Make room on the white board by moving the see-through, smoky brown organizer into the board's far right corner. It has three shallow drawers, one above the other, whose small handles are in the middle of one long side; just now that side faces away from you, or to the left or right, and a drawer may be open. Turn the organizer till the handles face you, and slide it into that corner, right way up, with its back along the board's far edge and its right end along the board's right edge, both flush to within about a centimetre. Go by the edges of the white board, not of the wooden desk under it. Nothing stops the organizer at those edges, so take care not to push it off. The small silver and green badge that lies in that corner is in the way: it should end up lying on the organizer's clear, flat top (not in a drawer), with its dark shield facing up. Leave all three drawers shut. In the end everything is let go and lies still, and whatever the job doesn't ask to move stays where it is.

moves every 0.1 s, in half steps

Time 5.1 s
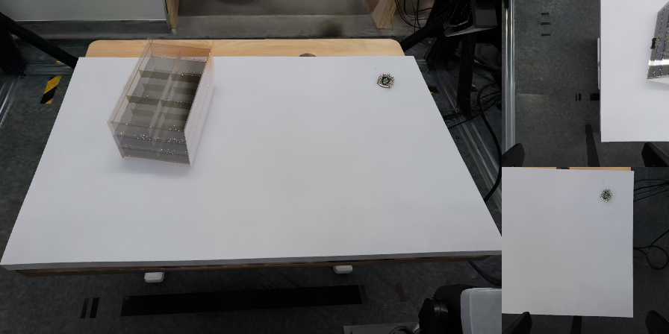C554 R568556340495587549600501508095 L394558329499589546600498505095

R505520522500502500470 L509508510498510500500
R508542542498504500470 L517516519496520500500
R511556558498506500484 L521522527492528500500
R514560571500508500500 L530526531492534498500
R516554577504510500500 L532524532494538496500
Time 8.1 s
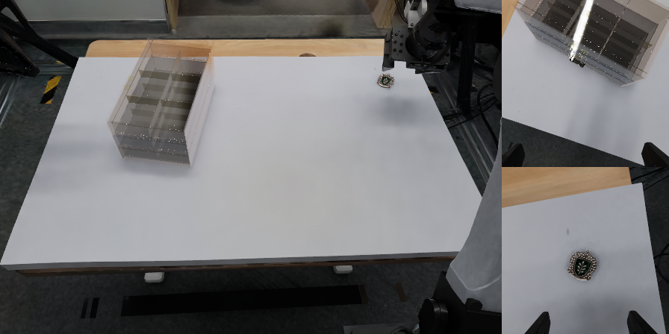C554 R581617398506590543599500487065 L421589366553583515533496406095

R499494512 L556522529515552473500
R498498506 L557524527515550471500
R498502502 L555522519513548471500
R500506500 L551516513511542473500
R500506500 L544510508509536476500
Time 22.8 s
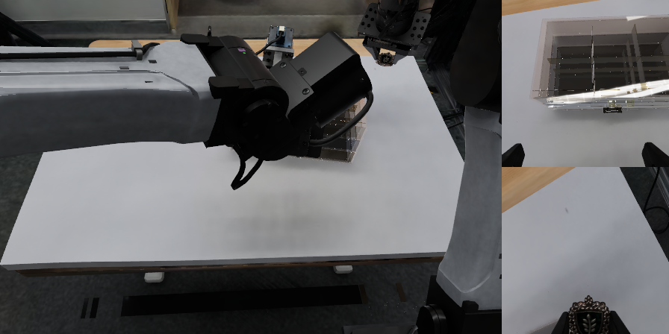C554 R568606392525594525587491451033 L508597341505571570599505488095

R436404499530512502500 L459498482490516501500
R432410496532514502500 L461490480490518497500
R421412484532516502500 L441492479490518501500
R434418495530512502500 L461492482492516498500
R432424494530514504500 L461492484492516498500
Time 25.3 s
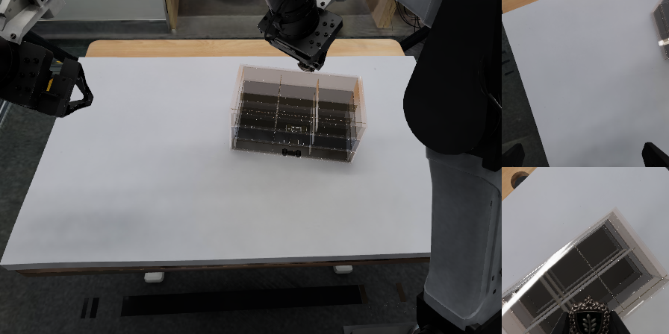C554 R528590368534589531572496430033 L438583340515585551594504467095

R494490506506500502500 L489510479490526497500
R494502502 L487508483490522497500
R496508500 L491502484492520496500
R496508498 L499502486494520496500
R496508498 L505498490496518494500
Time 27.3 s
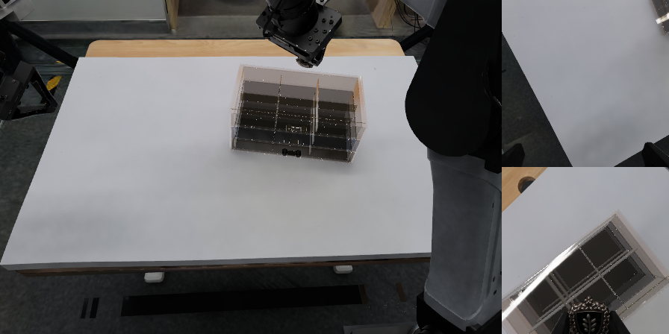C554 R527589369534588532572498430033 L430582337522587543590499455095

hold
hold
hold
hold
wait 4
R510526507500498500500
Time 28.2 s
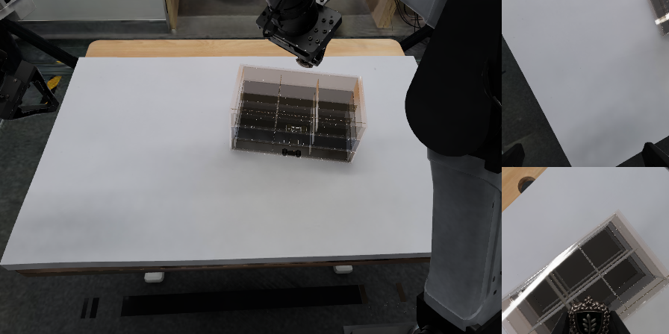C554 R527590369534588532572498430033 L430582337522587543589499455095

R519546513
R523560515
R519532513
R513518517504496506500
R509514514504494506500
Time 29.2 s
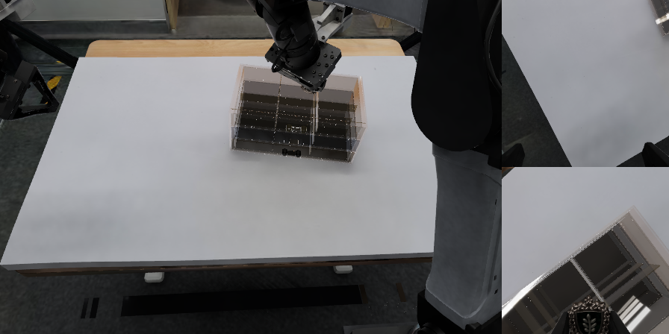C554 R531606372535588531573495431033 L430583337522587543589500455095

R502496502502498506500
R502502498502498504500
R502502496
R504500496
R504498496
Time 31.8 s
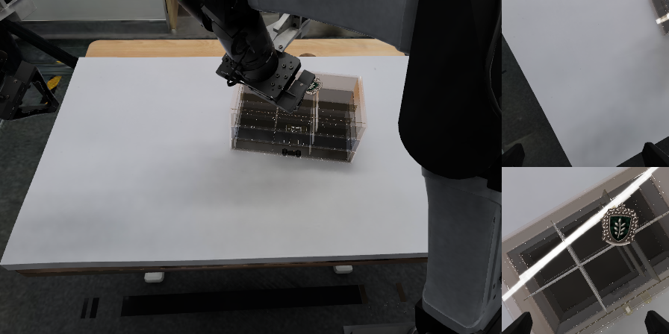C554 R513602361529589535579499439094 L430583337522587543589500455095

R447502481510502491500
R449520479507502490500
R453530478507504488500
R449532483509504487500
R461554490509504489500
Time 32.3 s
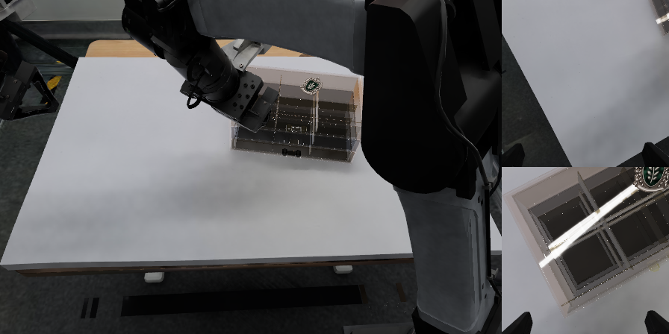C554 R499605354529588539582499443094 L430583337522587543589500455095

R482572499508506492500
R501568510508508494500
R505574516508508494500
R501574520510506493500
R517560525512506493500
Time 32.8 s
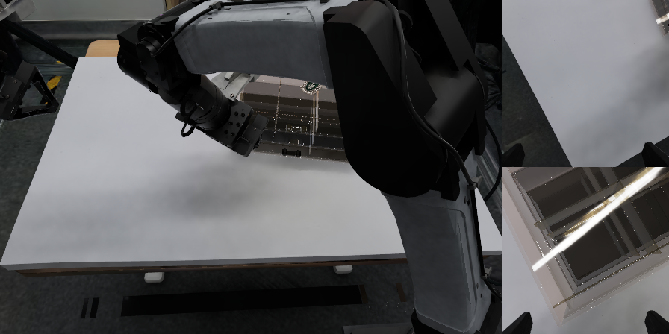C554 R497615352530587539582498443094 L430583337522587543589500455095

R536548530512506491500
R548528534514504491500
R552510535518500491500
R559494523522490491500
R567480513526484491500
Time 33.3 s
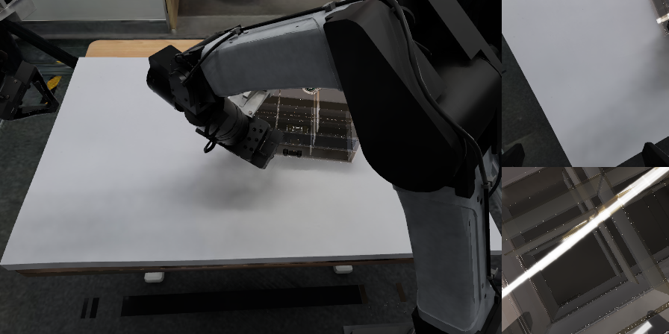C554 R505624352530586541583498444094 L430583337522587543589500455095

R591476509527482485500
R603472519531482480500
R580472528529488482500
R575464550527494483500
R570458570525498485500
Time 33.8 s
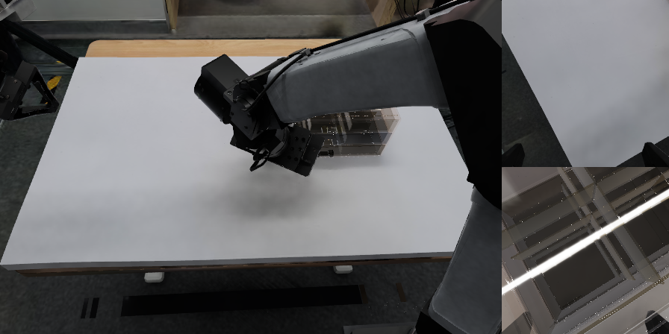C554 R519623350528582550589498453094 L430583337522587543589500455095

R561460563521502487500
R570458568519504487500
R570456570515504489500
R559462561513504489500
R567464565514506491500
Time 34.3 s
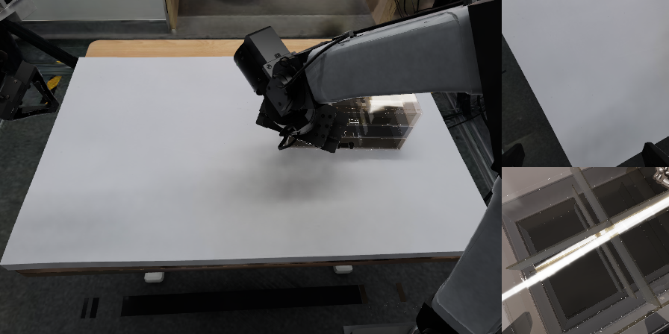C554 R530619361529579553589498455094 L430583337522587543589500455095

R568464571514504493500
R555466563514504493500
R562468569514506493500
R562470577514504495500
R552472571514504495500
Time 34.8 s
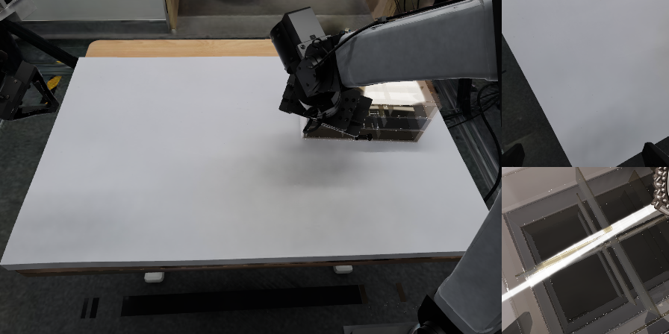C554 R541618368530579553589497454094 L430583337522587543589500455095

R554474575514504495500
R546480574512502495500
R542484572512502495500
R540484570512502495500
R535486564512502497500
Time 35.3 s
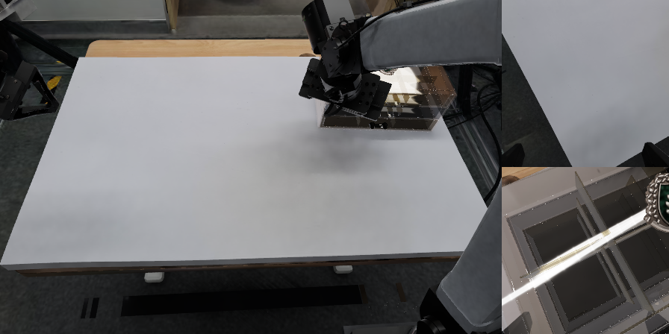C554 R549616375530579553589497454094 L430583337522587543589500455095

R529486559512502497500
R527486557514504497500
R521488549514504497500
R519488549514504497500
R521488549514506497500
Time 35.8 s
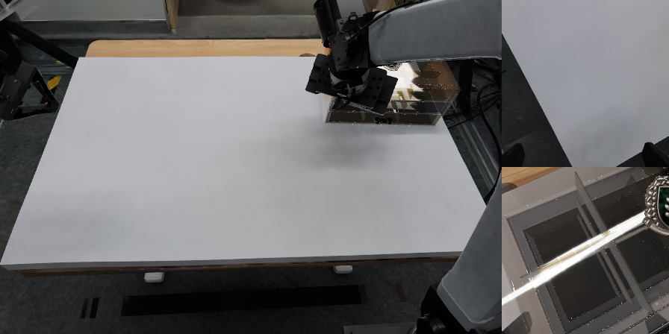C554 R552616378529579553589497455095 L430583337522587543589500455095

R523488551514506497500
R525488553514506497500
R523488549512506497500
R518488545512506495500
R516490539512506495500
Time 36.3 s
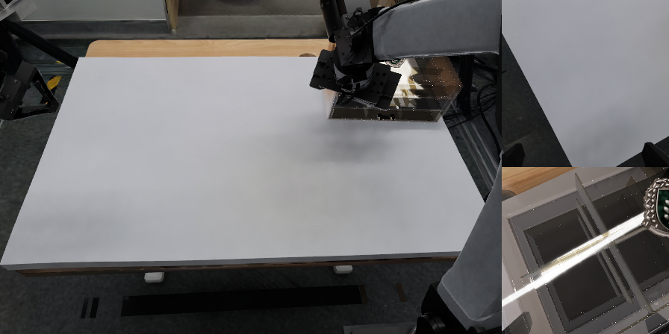C554 R554616381529579553589497455095 L430583337522587543589500455095

R514490537512506495500
R512490535512506495500
R512490535512506495500
R512490531512504497500
R509488524510504497500
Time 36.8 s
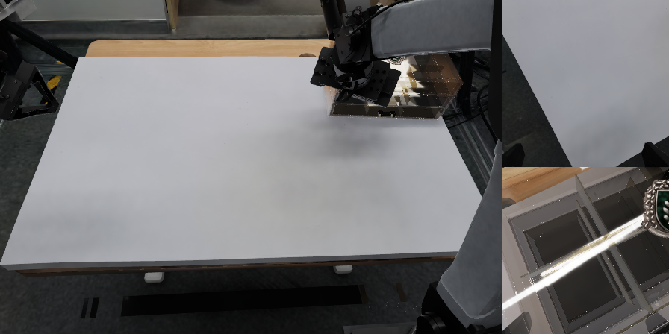C554 R555616384531578555589497454095 L430583337522587543589500455095

R505490516508502500500
R503492510
R500492506
R500494502
R498496500
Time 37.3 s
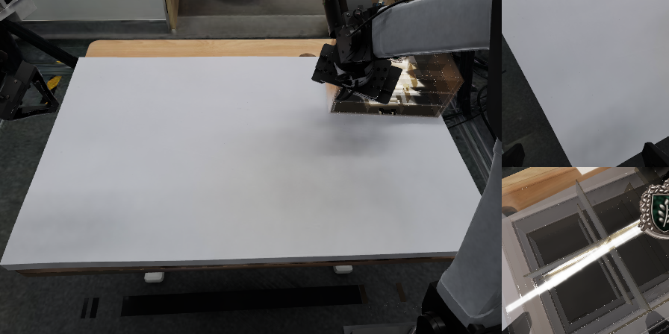C554 R555616385532576556588498453095 L430583337522587543589500455095

R498496500
R498496500
R498496500
R500496500
R500496500
R500496500
R500496500
R500496500
R500496500
R500496500
hold
R500496500
hold
R495512478502484500500
R492528456500468500500
R487542437500454500500
R480556425496444500500
R476566423494438500500
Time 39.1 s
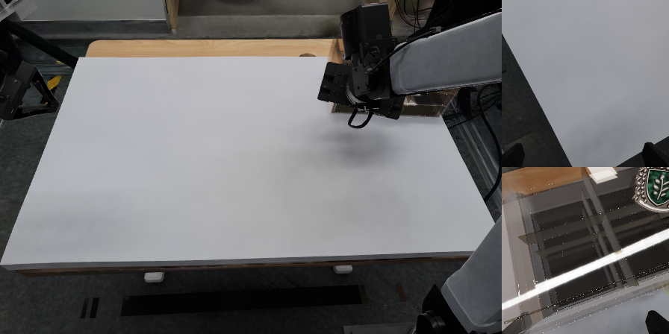C554 R556618377522572565595499469095 L430583337522587543589500455095

R470568423496436500500
R489558440504440500500
R504546456512444501500
R529532480516456503500
R540522496520462503500
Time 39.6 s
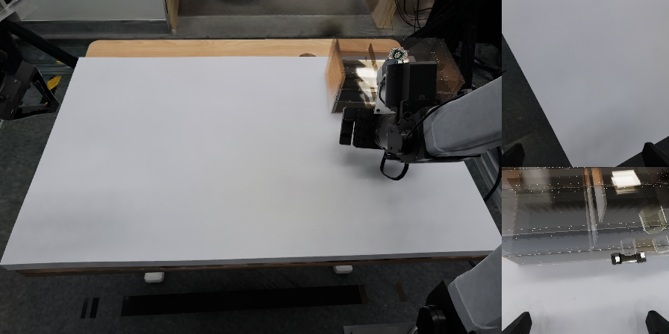C554 R563627368510570571599497489095 L430583337522587543589500455095

R518512503516468505500
R518524499512468505500
R522538491508468506500
R511544485502470506500
R504542492500474506500
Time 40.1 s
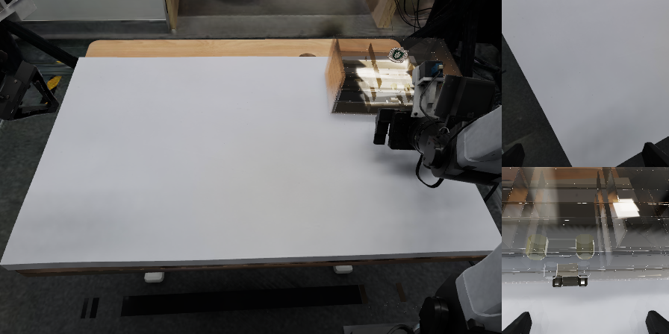C554 R579626371506557582600497495095 L430583337522587543589500455095

R488536505502472508500
R477536513498474508500
R473532519494480508500
R463524530494482508500
R460526534492482508500
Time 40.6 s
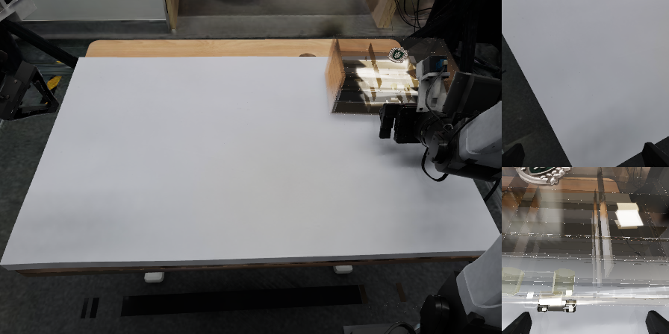C554 R581625378503552585600495500095 L430583337522587543589500455095

R458538534489484511500
R458546532485484511500
R454544534485484511500
R456542534485486511500
R457542522485488511500
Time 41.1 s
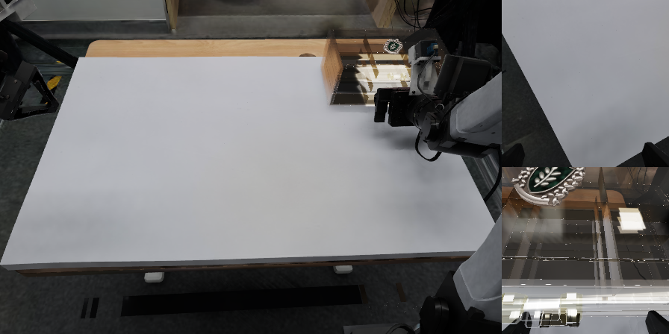C554 R580625388501552586600495502095 L430583337522587543589500455095

R459544514485488511500
R462542510485490511500
R462542508485490511500
R462544508485490511500
R464544500487490511500
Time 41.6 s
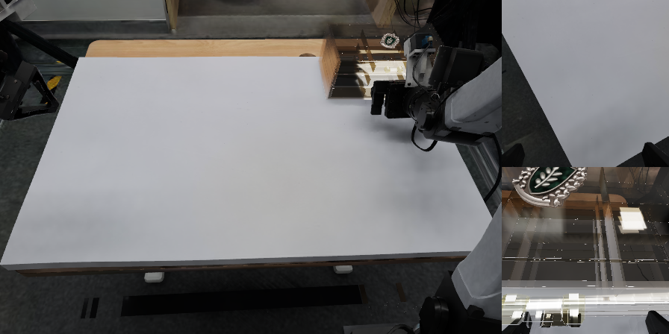C554 R580625392501552585600495502095 L430583337522587543589500455095

R464544502487490511500
R464544502487490511500
R462544506487490511500
R462544500487490511500
R464544494485490511500
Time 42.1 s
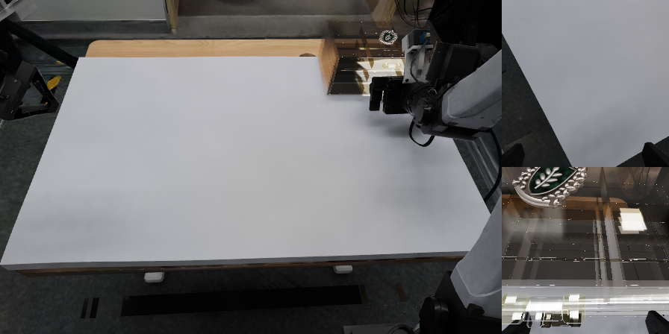C554 R580625395501552586600495502095 L430583337522587543589500455095

R463544490485490511500
R463544490485490511500
R463544490485490511500
R463544488487490511500
R467542488487490511500
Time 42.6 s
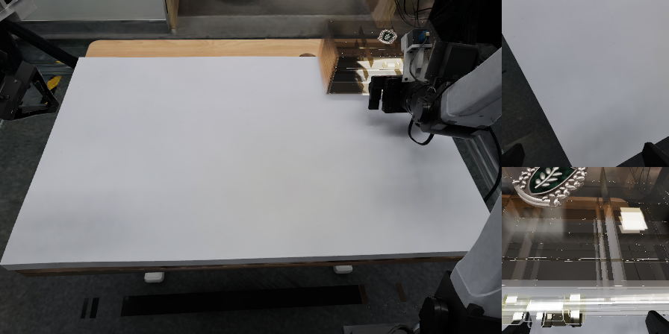C554 R579625395500552585600496502095 L430583337522587543589500455095

R467542486486490509500
R469542486486490509500
R475532485488492507500
R498508492496498504500
R508494498
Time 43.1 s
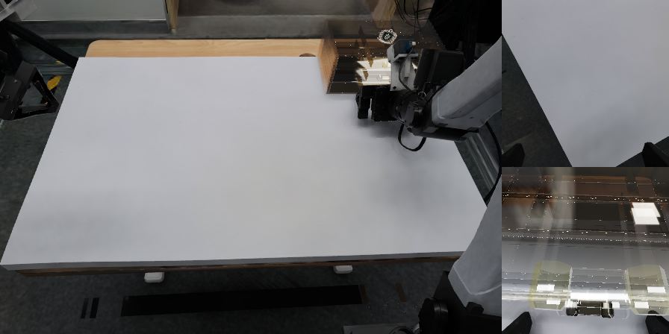C554 R573632394493558581600500508095 L430583337522587543589500455095

R510492497
R510492497
R510494499
R508494500
R504494500
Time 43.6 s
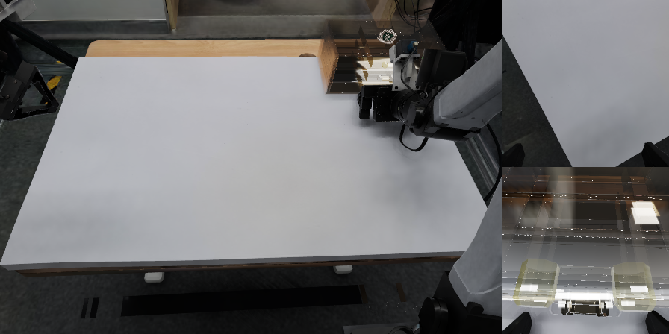C554 R574632394494558582600501507095 L430583337522587543589500455095

R500494500
R500494500
R500494500
R500494500
R500494500
R500494502
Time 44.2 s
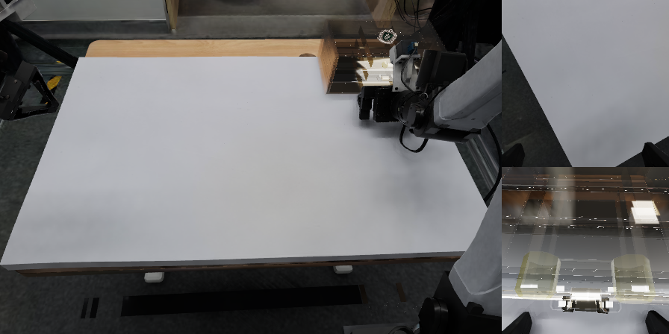C554 R574632393494558582600501507095 L430583337522587543589500455095

R502494502
R500494504
R501494482
R504496458
R505482434
R508462427
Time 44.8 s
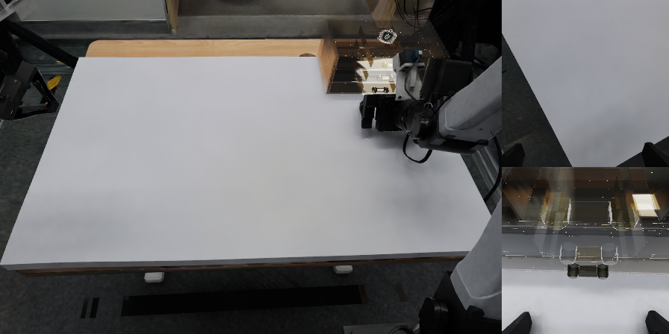C554 R575630385495559581600501506095 L430583337522587543589500455095

R507434446492498496500
R502418464480496497500
R497414480464494496500
R497424486448496497500
R495440484436496497500
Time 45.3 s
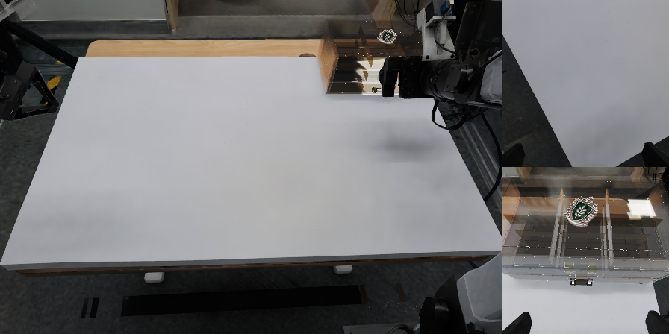C554 R577605385496562578600499506095 L430583337522587543589500455095

R491456474426498498500
R475462481430498500500
R466464496438498499500
R463474512442498501500
R463472520446500501500
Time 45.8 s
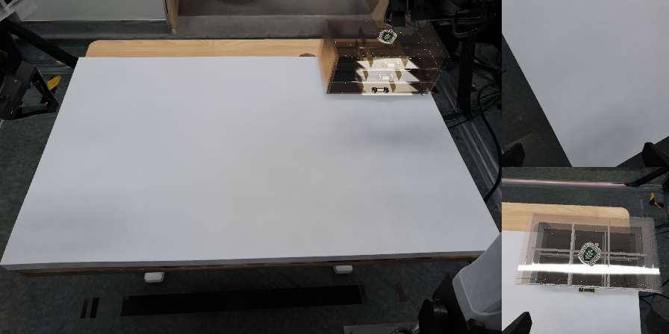C554 R572583394496577563600498509095 L430583337522587543589500455095

R476498503456502500500
R487528479464504502500
R496556460466504502500
R501550472474504501500
R499542484482502501500
